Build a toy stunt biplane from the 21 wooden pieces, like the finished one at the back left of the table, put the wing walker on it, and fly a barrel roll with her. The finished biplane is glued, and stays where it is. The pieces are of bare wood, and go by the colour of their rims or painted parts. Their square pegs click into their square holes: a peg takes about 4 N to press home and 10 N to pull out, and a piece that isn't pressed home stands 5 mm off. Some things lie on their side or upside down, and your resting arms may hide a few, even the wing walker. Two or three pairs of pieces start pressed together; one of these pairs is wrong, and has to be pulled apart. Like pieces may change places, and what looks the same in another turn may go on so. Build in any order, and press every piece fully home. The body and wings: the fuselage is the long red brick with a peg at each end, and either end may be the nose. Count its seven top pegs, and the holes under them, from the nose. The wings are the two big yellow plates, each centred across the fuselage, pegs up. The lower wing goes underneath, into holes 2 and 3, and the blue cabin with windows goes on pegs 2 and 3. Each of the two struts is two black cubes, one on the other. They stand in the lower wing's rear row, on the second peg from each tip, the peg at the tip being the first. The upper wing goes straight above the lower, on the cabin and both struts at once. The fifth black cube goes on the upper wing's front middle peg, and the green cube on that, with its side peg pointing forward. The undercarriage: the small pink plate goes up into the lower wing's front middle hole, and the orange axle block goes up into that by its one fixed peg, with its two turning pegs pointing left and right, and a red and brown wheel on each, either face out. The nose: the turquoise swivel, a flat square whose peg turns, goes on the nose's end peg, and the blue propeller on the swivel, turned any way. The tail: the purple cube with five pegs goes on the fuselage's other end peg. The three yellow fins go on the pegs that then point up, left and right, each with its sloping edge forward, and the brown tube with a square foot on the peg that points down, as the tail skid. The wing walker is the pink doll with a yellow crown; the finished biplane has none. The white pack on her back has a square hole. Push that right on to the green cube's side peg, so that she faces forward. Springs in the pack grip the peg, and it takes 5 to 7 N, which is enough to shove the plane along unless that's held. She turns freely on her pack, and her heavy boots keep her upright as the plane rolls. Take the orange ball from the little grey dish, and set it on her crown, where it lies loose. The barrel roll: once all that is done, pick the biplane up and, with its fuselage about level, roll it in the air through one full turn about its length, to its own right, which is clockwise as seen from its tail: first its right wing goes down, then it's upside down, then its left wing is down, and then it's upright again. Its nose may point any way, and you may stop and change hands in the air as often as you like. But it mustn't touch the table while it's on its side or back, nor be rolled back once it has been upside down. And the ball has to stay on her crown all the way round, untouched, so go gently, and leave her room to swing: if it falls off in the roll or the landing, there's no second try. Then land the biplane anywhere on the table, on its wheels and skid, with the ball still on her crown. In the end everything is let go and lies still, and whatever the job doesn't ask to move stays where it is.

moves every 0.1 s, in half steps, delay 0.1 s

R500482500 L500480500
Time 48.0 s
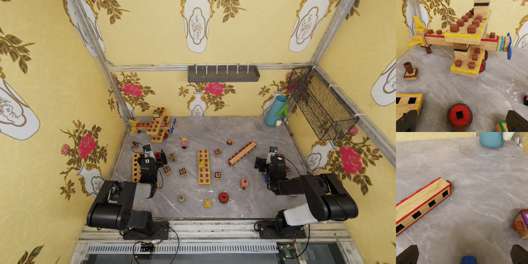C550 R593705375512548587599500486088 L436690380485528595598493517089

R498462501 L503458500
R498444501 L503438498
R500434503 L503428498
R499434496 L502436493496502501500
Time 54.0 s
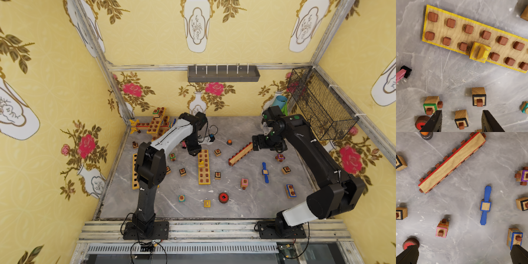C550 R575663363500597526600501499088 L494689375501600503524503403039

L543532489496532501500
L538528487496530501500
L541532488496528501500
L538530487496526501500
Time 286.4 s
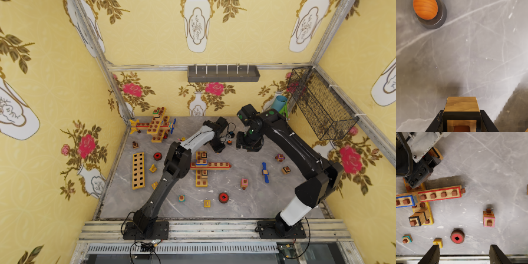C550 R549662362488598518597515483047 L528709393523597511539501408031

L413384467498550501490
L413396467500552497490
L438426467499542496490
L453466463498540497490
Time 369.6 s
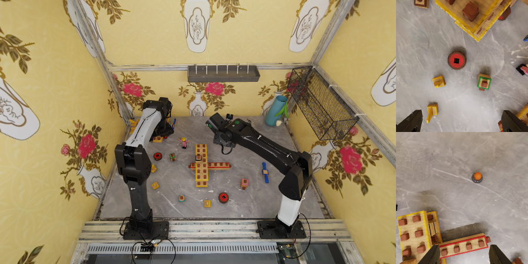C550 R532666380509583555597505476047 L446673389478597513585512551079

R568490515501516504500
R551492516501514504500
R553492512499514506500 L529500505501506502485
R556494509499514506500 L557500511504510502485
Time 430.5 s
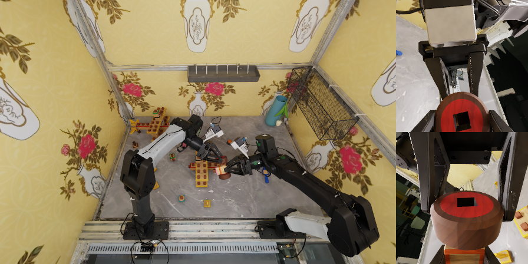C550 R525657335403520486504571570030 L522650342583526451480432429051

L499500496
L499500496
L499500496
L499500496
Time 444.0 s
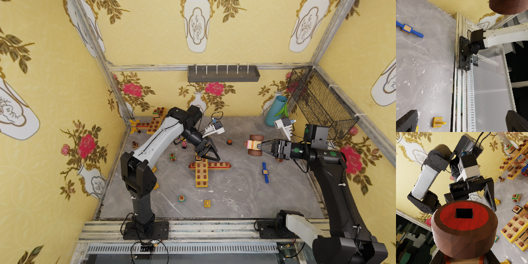C550 R553627342403507523520575563030 L518646344575554461502439421088

R500466497524498499490 L462562517510460571500
R500464497527498499490 L461566525512458570500
R500464497529498498490 L462570530513456568500
R500466497526498497490 L462572535515452564500
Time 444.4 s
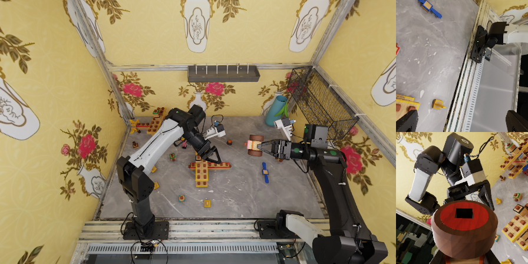C550 R553626341403506522519575564030 L516650343564572472530443424088

R500472500522498498490 L460574539517450563500
R500482500516500498490 L458574543519448559500
R500494503509500498490 L459572548522446557500
L457574552523444555500
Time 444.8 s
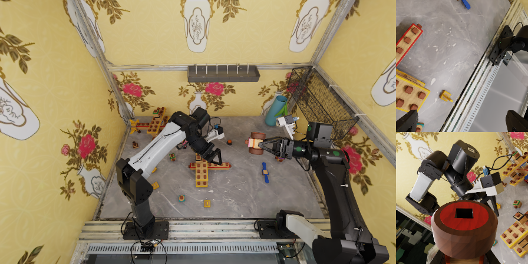C550 R553622341402505522519569570030 L515656345555582483551451429088

R501504504 L458572553527442553500
R500506503 L456572558528442549500
R500506503 L455572559532442546500
R500506503 L453572560533440545500
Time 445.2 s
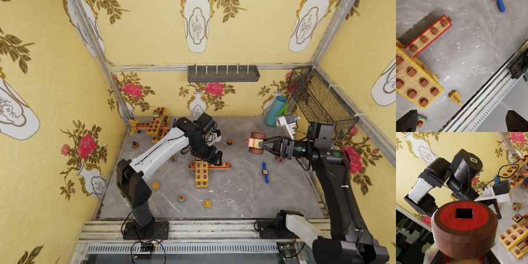C550 R553622341403505522519567572030 L513665349541591499574466443088

R500506503 L453568560536440543500
R500506503 L455566559538438539500
R500504503 L452560558541438536500
R501504502 L449554558543438532500
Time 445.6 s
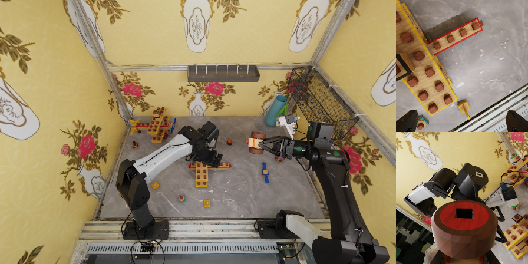C550 R553622341403505522519567571030 L511676352528595513589479459088

R501504502 L447548559546438530500
L446542558548438528500
L447538555550440524500
L448530554549444523500
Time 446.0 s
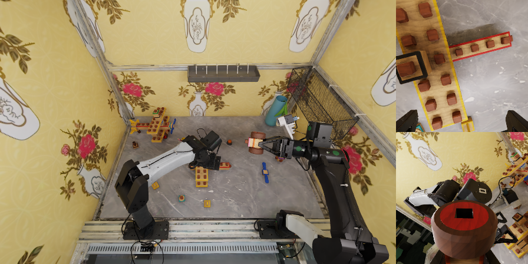C550 R553622341402505522519569570030 L508684355517594528597489479088

L449520548545452521500
L456510550540464519500
L458508546533474520500
L459508542529480520500
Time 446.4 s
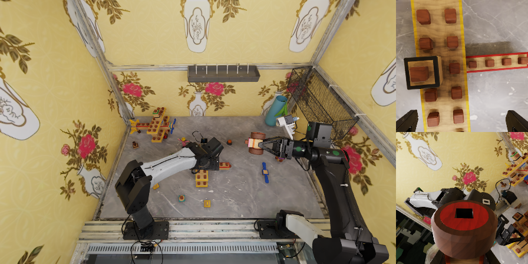C550 R553623341402505521519569570030 L507688358511592539599491493088

L460510539526484520500
L457516536523486523500
L456522535521486524500
L456520535520486525500
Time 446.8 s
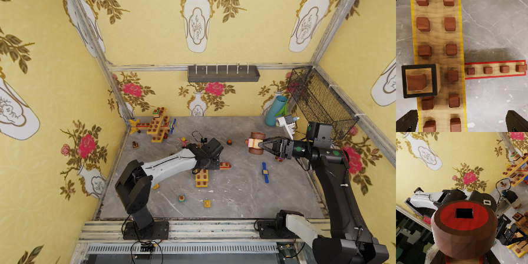C550 R553622341402505521519568570030 L507688359513590541599489494088

L455518533520486525500
L454516529518486526500
L451518526518486529500
L451518526518486529500
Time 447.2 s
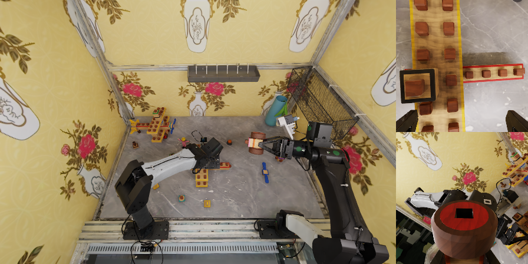C550 R553622341403505522519568570030 L508688360514589542599487494088

L451518526518486529500
L455516523515488526500
L463508521516490523500
L471498521515492516500
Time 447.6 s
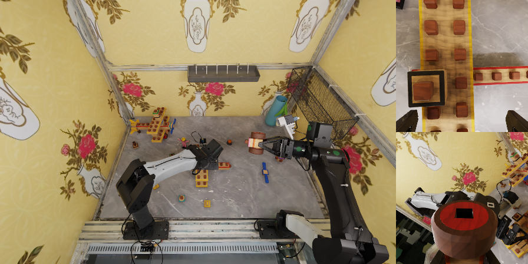C550 R553622341403505522520568570030 L505692361507589544600494496088

L476492519514492514500
L481492515511494511500
L486492511509496508500
L492494506505498503500
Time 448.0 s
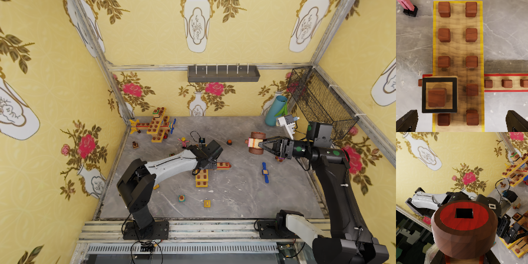C550 R553622341403505522520568570030 L502691363502588548600499498088

L497496502
hold
hold
hold
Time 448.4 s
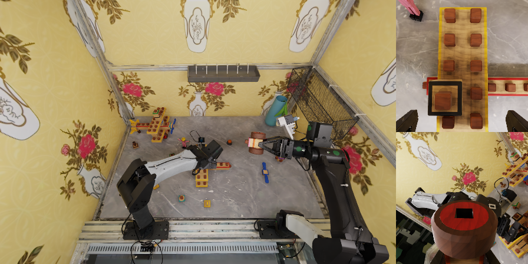C550 R553622341403505522520568570030 L502691364500587550600501499088

L500512503
L499526508497500500500
L500536516
L501540524
L505530519
L506526518
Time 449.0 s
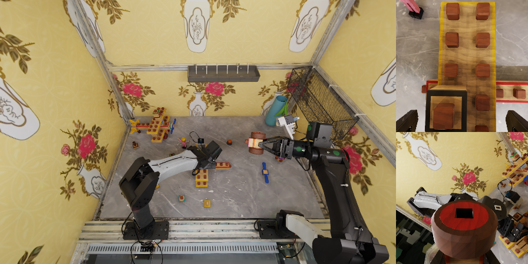C550 R553622341403505522520568570030 L500695365498587549600502500088

L510522515
L507526515
L507526512
L509522511
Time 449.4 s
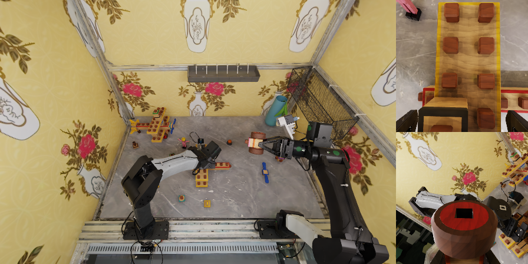C550 R553622341403505522520568570030 L500699368498587550600502501088

L509520511
L511512507
L512504503499504496500
L513502500499504496494
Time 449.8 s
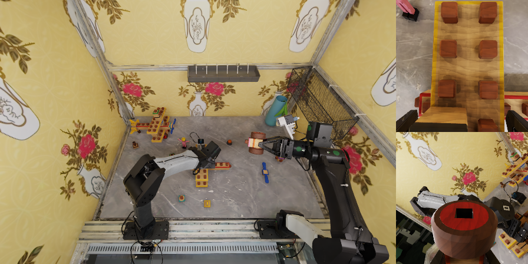C550 R553622341403505522520568570030 L501700369498586550600502501088

L510502500499504496494
L510502500499502496460
L509502498499502496460
L508504497498502497460
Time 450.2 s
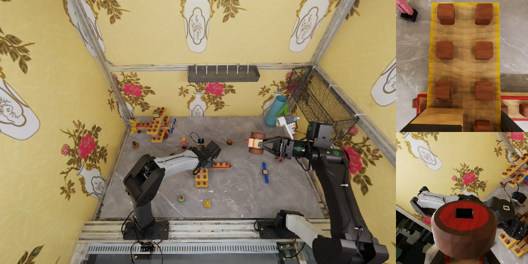C550 R553622341403505522520568570030 L501700369499586551600501500065

L506504498498502497460
L506504498498502497460
L506504498498502497460
L506504498
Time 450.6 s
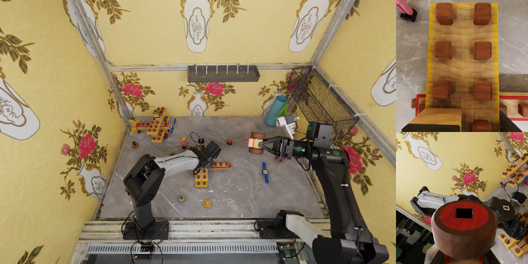C550 R553622341403505522520568570030 L501700369499586551600501500063

L506504498
L506502498
L504502499
L504502499
L504502499
hold
L504502499
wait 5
L503482500
L503460500
L504432505498500494490
L504404512497500487490
L504408515500498487490
L500390523505496481490
